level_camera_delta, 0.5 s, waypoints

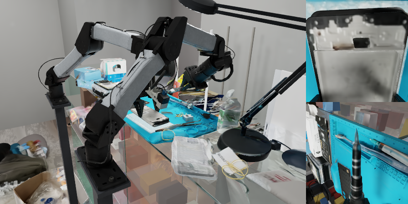R 129 276 934, -49 65 58, 41 76 -51, 14. L -18 335 806, 3 100 -6, -82 -1 -57, 74. Camera 371, 0 34 94, 100 0 0

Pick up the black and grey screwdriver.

R499500500500500500486 L499511499501500500486
